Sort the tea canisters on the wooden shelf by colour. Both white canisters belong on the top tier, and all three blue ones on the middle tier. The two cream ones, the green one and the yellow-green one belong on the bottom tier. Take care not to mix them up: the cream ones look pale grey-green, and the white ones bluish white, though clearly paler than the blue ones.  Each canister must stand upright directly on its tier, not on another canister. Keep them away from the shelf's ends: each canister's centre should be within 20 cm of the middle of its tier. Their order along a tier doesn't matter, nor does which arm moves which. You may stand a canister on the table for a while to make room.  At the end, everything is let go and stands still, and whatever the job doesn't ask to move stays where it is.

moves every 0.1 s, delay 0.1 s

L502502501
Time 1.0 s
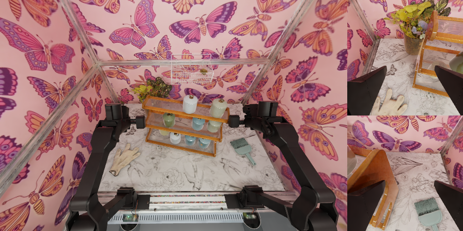C551 R593634352497563577600501504087 L446632350500562579600499502086

L507506503502502500500
L515513506503503501500
L521519506504504501500
L527524505506506501500
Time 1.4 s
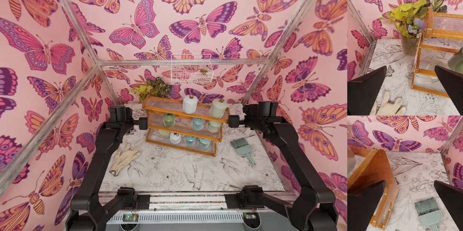C551 R593634352497564577600501504086 L451636352502560580600500498086

L531528504507507500500
L536532501507507499500
L537533495507507499500
L535533490508508499500
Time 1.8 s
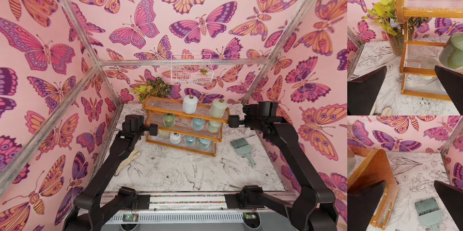C551 R593634352497564577600501504086 L464648352510553584599500488086

L533531486508508498500
L529529484507507498500
L524526483506506498500
L518521484505505498500
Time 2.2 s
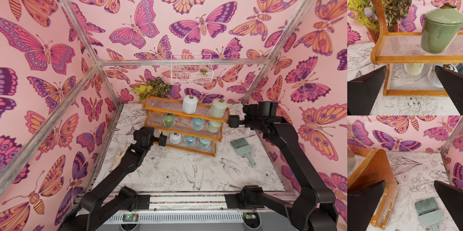C551 R593634352497564577600501504086 L477661346521544587597500477086

L513515486504503498500
L507509491
L502502497
hold
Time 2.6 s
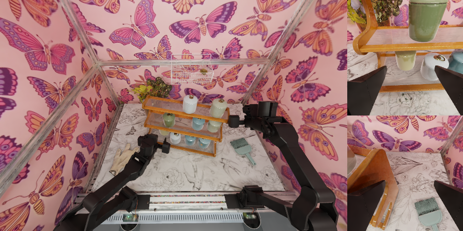C551 R593634352497564577600501504086 L481667341525540588596500473086

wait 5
L501500500
L504504502501501500500
L509508504502502500500
L514512505502503499500
L518513505503503499500
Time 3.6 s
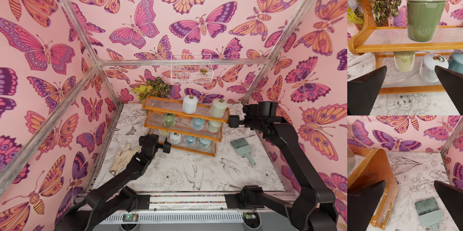C551 R593634352497564577600501504086 L484668342526538589596499472086

L520515504504504499500
L521518501504504499500
L520519499504504499500
L520519497504504499500
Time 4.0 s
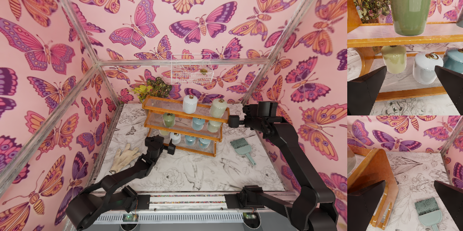C551 R593634352497564577600501504086 L491674343532533589594499467086

L518519495504504498500
L517516493504504498500
L514515491503504499500
L511513490503503499500
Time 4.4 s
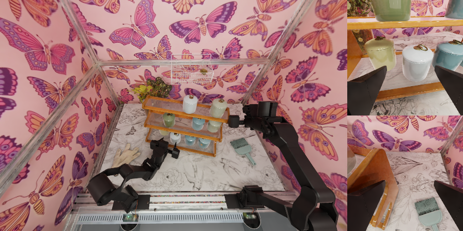C551 R593634352497564577600501504086 L499681341537527589592499462086

L508510492503502499500
L505507494502502499500
L503505496
L502503497
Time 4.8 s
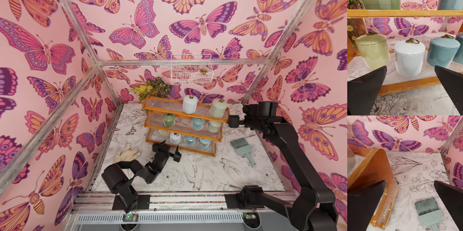C551 R593634352497564577600501504086 L501684338540523589591499459086

hold
hold
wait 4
L502501505500499500500
L504502509
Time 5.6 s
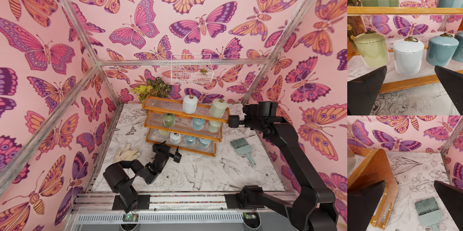C551 R593634352497564577600501504086 L502685338541524588591499458086

L505501512501498499500
L504502511
L505501512500498500500
L505501512
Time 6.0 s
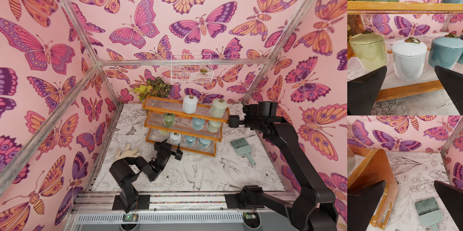C551 R593634352497564577600501504086 L504686342539523589592499460086

L503500507
L503500507
L504500509
L504500508500499499500
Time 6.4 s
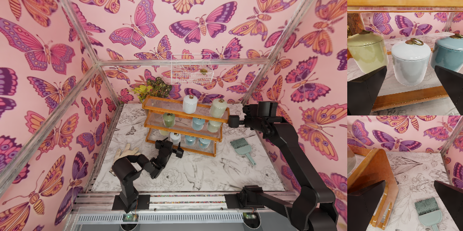C551 R593634352497564577600501504086 L505686346537523590592499462086

L503500507
L504500507
L503500507
L502500505
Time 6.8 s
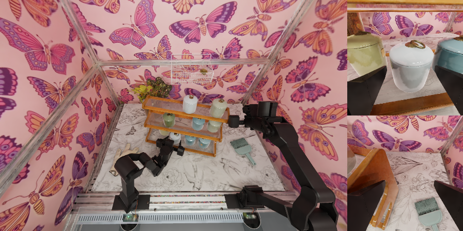C551 R593634352497564577600501504086 L506687349537523590593499463086

L502500504
L502499505
L503500505
L503500505
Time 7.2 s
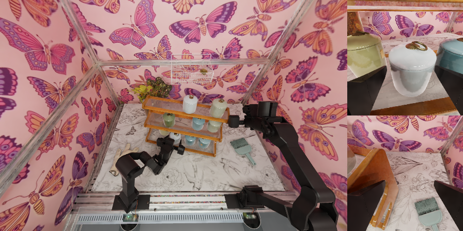C551 R593634352497564577600501504086 L507687350537523590593499463086

L502499504
L501499502500500500472
L501500500500500500472
L501500500500500500485
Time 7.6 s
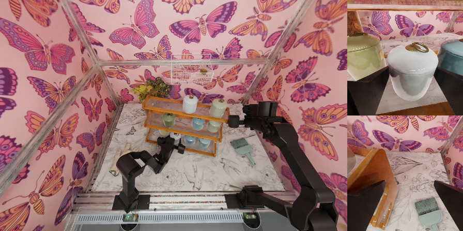C551 R593634352497564577600501504086 L507687352536524590593498463072

L501500500500500500487
L500499500500500500487
L501499500500501500487
L501496500
L501491501501500499490
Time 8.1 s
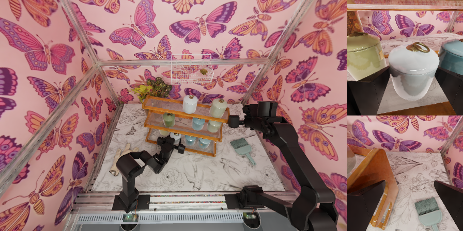C551 R593634352497564577600501504086 L507687352536524590593499463071

L501490501
L500490500
L500493500
L499497500
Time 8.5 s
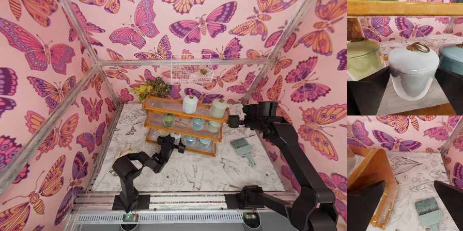C551 R593634352497564577600501504086 L508684351537524590593498462071

hold
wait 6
L498499496
L496497491
L495497488
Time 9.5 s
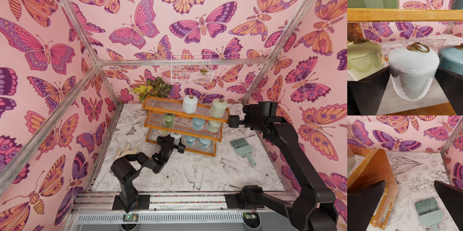C551 R593634352497564577600501504086 L507683350537523590593498462071

L496497487
L495497487500501500490
L495498487
L495497488
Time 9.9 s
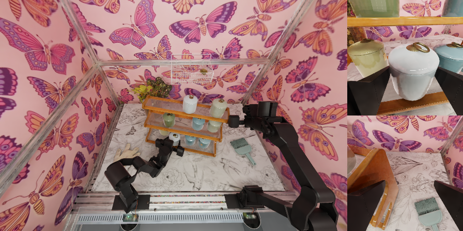C551 R593634352496564577600501504086 L505682345537523590592499462071

L496496488
L495496488
L495495488
L493486483500501500490
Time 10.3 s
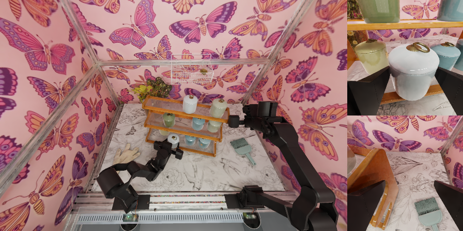C551 R593634352496564577600501504086 L503680340538523590592499461071

L490479478
L489466480499501500490
L489456484
L490448492
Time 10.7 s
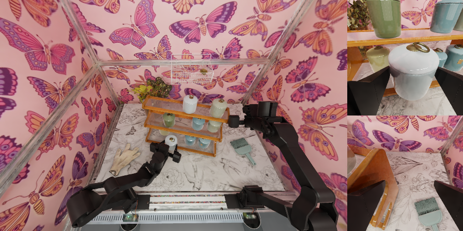C551 R593634352496564577600501504086 L500669333539523589592499460071

L492444498
L494443505
L495444509
L496445512
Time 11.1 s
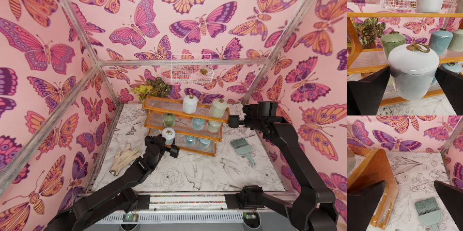C551 R593634352496564577600501504086 L497647333539524589592498461071

L496445514501500501490
L498447519
L499449523501499500490
L500457526
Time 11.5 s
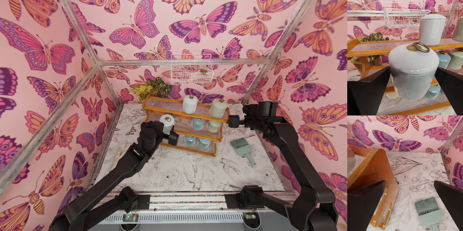C551 R593634352496564577600501504086 L496626340538523589592499461071

L501467527500499500490
L500480522
L501489516
L502494513
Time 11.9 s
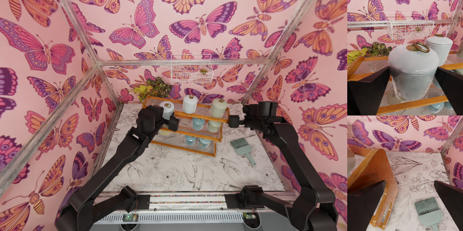C551 R593634352496564577600501504086 L496614350537523590593498462071

L501494513500499500490
L502496513
L502496514
L502498514
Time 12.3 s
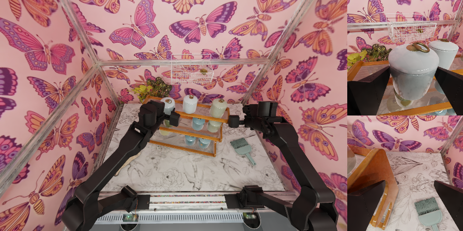C551 R593634352496564577600501504086 L497613355536523590593498463071

L503498514501500501490
L502499514
L502499514
L501500514500499500490
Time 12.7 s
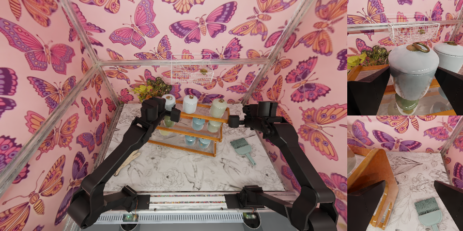C551 R593634352496564577600501504086 L497613361536523590593499463071

L501500513
L501501509
L501501508
L501502509
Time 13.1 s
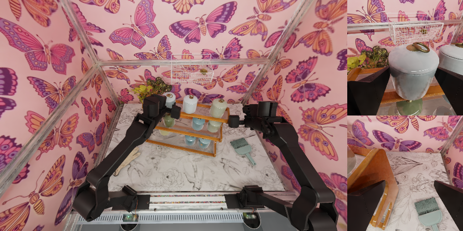C551 R593634352496564577600501504086 L498613365535523591593499464071

L502501508
L502501507
L501501507
L501501507
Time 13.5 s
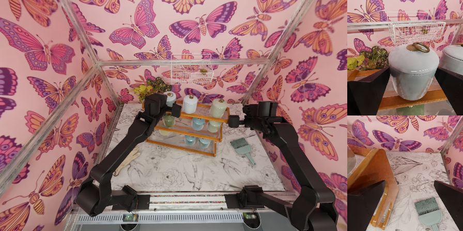C551 R593634352496564577600501504086 L498614368535523591593499464071

L502502506500499500490
L502502505
L501502504
L500502504
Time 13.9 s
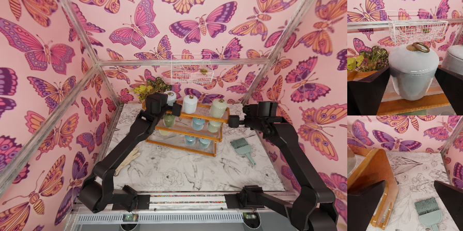C551 R593634352496564577600501504086 L499615370534524591594499465071

L501503504
L501503504
L501503504
L500503503
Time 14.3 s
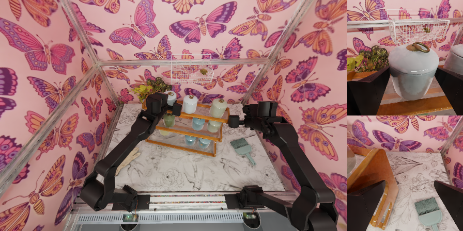C551 R593634352496564577600501504086 L499617372534523591594499465071

L501503501
L501505501
L500504501
L501504500
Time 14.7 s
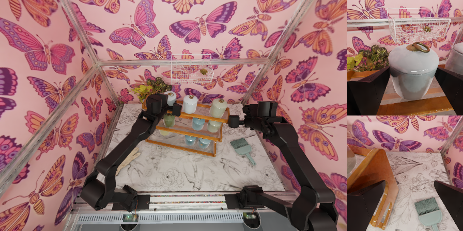C551 R593634352496564577600501504086 L499618372534523591594499465071

L501503500
hold
L499502501
hold
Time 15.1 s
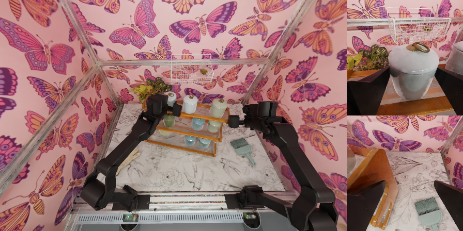C551 R593634352496564577600501504086 L499619373534523591594499465071

L500502500
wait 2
L500501500500500500516
L500500500500500500516
L500500500500500500513
hold
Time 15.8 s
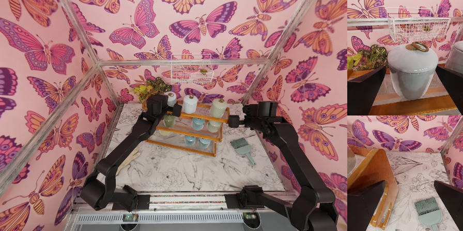C551 R593634352496564577600501504086 L499619372534523591594499465088

hold
hold
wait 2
L499496494
L497492489
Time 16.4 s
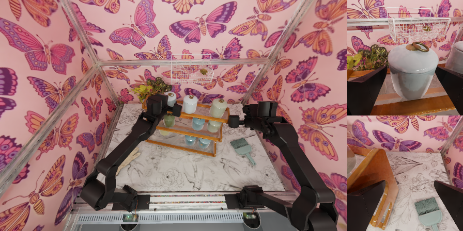C551 R593634352496564577600501504086 L499619372534523591594499465085

L495488481
L494485477
L495485477
L495486480
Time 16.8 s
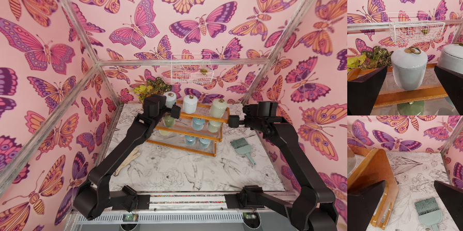C551 R593634352496564577600501504086 L497613365535523591594499465085

L497492488
L499497496
hold
hold
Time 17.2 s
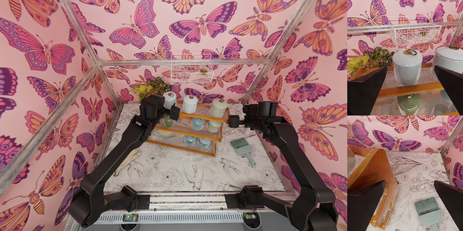C551 R593634352496564577600501504086 L496610361535522591594499465085

hold
L501503498
L506507494500501500500
L511515488500503500500
L516522481501505499500
L520528474501506499500
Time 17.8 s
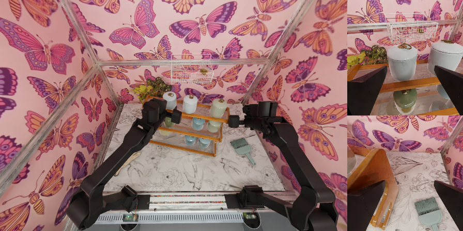C551 R593634352496564577600501504086 L499615357537522590593499462085

L521536469501507500500
L520539463501508500500
L517541460502508499500
L514544458502508499500
